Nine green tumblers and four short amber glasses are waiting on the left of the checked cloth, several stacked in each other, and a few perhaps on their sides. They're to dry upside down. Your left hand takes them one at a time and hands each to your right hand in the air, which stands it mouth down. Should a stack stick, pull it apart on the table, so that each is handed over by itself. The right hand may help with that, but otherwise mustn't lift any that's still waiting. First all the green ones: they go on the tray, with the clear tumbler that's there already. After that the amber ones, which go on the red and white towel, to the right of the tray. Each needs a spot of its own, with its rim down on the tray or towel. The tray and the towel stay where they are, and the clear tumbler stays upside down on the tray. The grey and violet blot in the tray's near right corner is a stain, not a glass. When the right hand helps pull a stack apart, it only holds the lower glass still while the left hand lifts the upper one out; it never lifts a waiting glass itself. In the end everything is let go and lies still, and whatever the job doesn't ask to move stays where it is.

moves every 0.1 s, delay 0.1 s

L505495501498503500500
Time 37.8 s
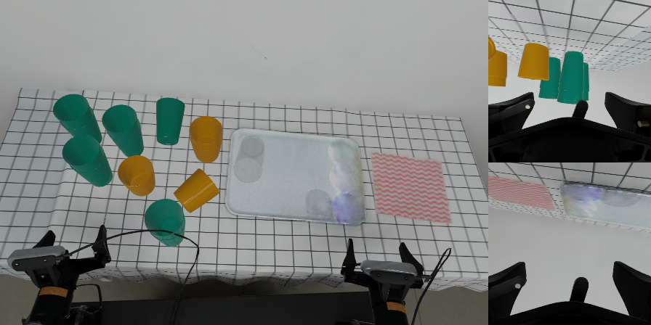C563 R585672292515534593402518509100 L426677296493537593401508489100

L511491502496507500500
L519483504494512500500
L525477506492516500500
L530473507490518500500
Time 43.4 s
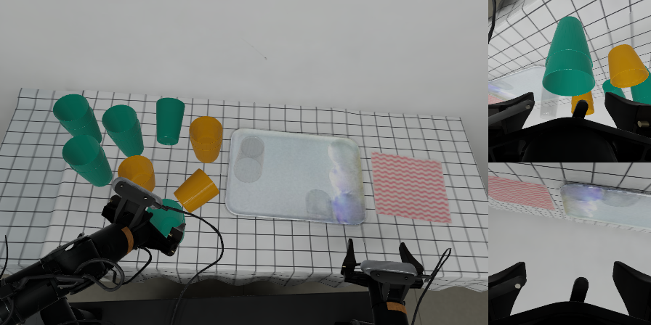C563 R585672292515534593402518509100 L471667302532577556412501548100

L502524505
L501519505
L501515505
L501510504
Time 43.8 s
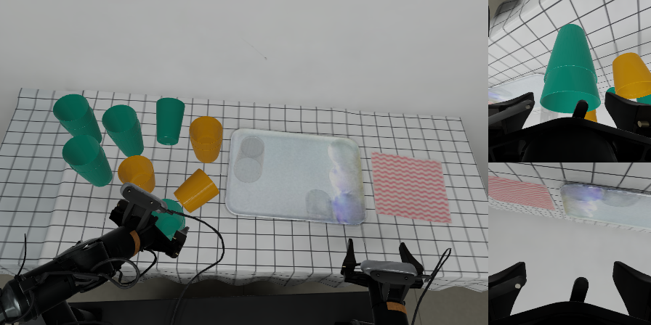C563 R585672292515534593402518509100 L472675303532577555412502548100

L500507503
L499504502500500500460
L499501502500500500460
L499500501500500500460
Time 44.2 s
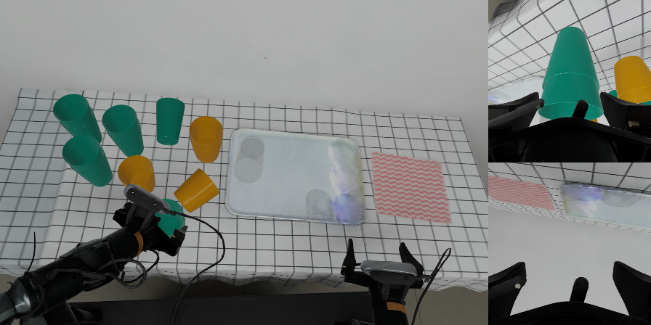C563 R585672292515534593402518509100 L472677303532577555412502548083

L499500501500499500460
L499500501500499500460
L499500501500499500460
L498490501
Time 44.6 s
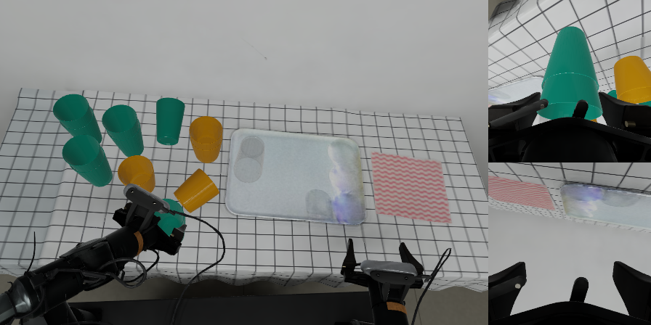C563 R585672292515534593402518509100 L472677304532577555412502548080

L498481501
L498470501
L499462501
L500469501
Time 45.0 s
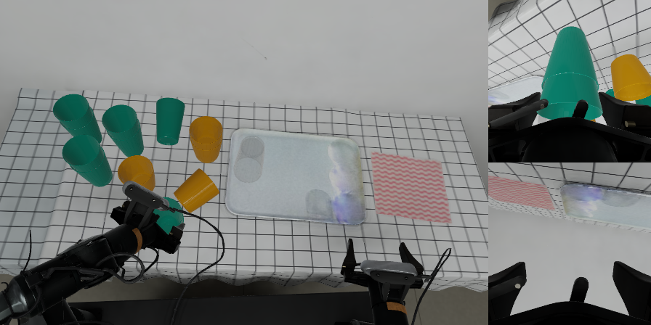C563 R585672292515534593402518509100 L472672304530578554412501547080

L500480500
L500488500
L501490500
L501489500
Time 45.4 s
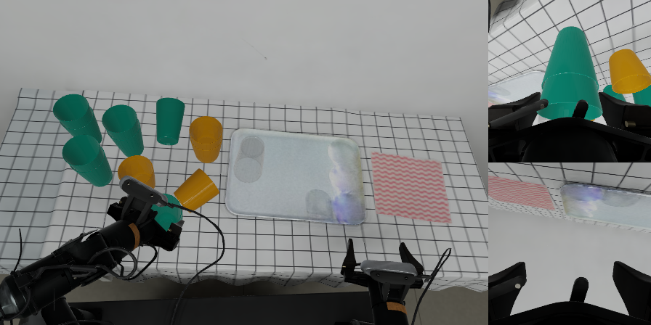C563 R585672292515534593402518509100 L471669304529579554412501547080

L501489501
L501489501
L501489501
L501489501
L501489501
L501489501
L501489501
L501489501
L501491501
L501495501
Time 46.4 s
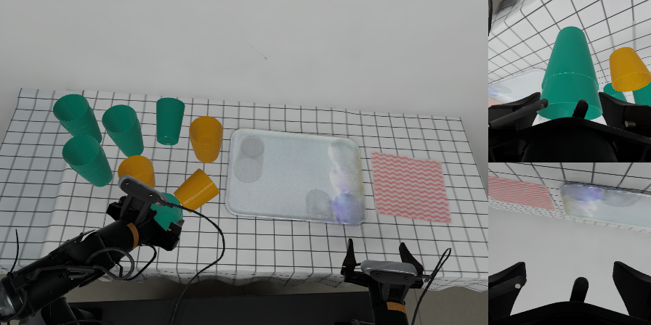C563 R585672292515534593402518509100 L472667304531578555412502547080

L500498500
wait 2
R493500504499496501500 L498501499500501500490
R486500507499492501500 L497504498500502500490
R474499512499485502500 L495507497500503500490
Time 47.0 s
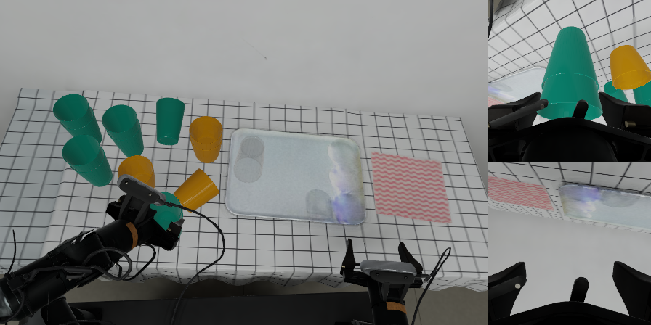C563 R583673292511535593402517505100 L472667303532577555412501548080

R465498515499481503500 L493510496500504500490
R459498515499479503500 L493510496501504499490
R457498514500479503500 L494509497501504499490
R468497511501484502500 L496506498501503499490
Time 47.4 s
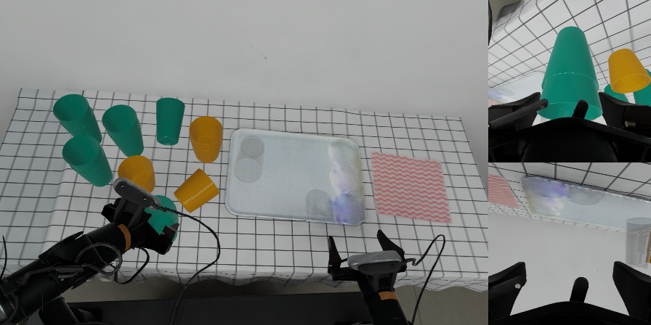C563 R571673297487538592403513481100 L469670302533578553414501551080

R468498509501485501500 L497505498501503499490
R464500507500484501500 L496506497501503499490
R467500506500485501500 L496505498501503499490
R465499505501485502500 L496505498501503499490
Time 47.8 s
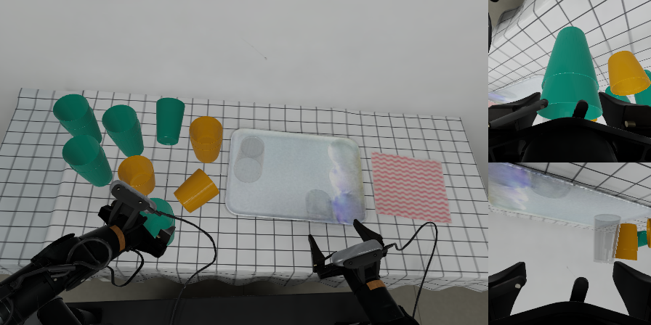C563 R561674299472538588407511466100 L467671301535578552416501554080

R461499504500484502500 L496505498501503499490
R464498503501485503500 L497504498
R463497502501485503500 L496504498501502499490
R459496502501483504500 L496504499
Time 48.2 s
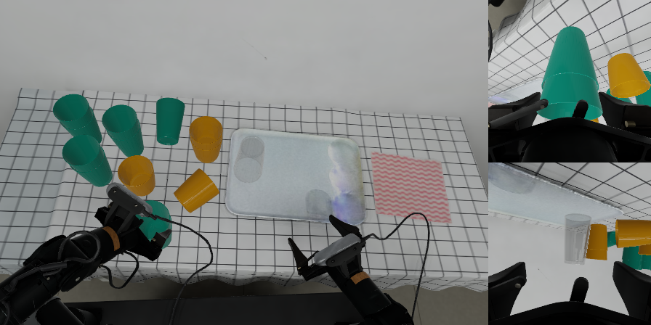C563 R548676300456540581415509449100 L465672300537578551418501557080

R461496502501484504500 L496503499501502499490
R457495500501482504500 L497503499501502499490
R456496499501481504500 L496503499501502499490
R461496499501483504500 L496504499
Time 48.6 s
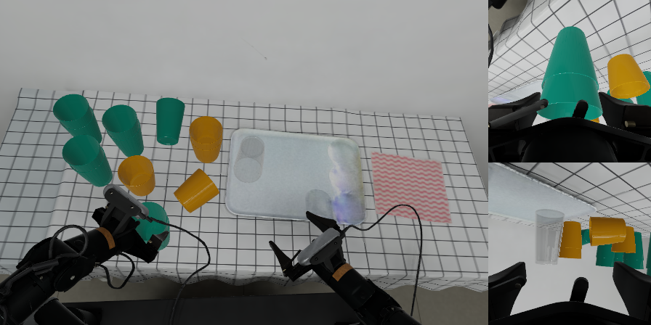C563 R536677300442540571425507434100 L464672300538577551419502559080

R458497497501482504500 L496504498501502499490
R455498497501481504500 L495504497
R461498498501484504500 L496504498500502500490
R459499497501483505500 L496505497
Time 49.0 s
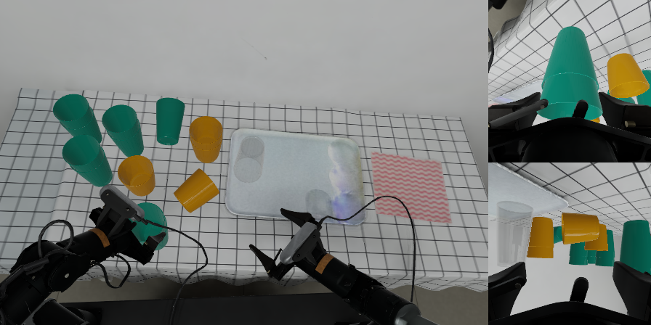C563 R523679300428539558439505421100 L463672299540576551421501561080

R457501496501482505500 L495506496499502500490
R461499496501483505500 L495506496
R460500496501482505500 L495506495499502500490
R457502495501481505500 L495507495
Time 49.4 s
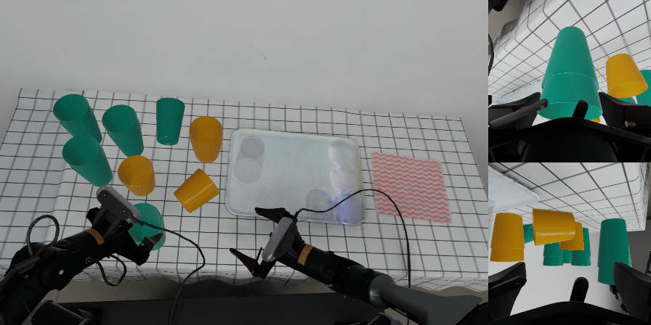C563 R513680299419537546452503412100 L462673299541576551422501562080

R462502496501484505500 L497507495499502500490
R462503495501483506500 L496507495
R459505495500481506500 L496507495498502500490
R464504494500483505500 L496507496
